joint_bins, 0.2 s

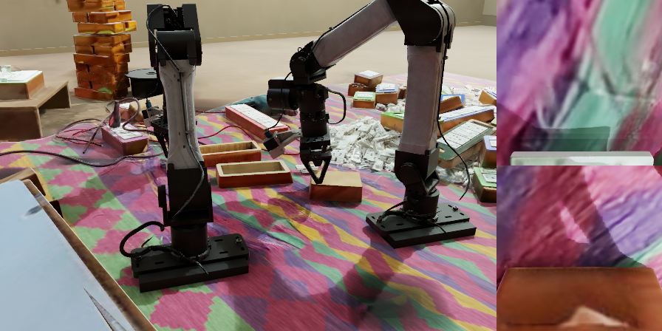R joints 37 93 57 -62 5 -30, 201 -101 58, -4 -14 -99, 92 -40 2, 94. L joints -5 124 97 -58 -4 -38, 436 200 47, 10 7 -99, 53 -85 -1, 36. Camera -664 317 462, 89 -26 -38, -28 -96 0

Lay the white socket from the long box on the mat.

127 130 118 140 128 128 255 128 133 121 137 128 130 32
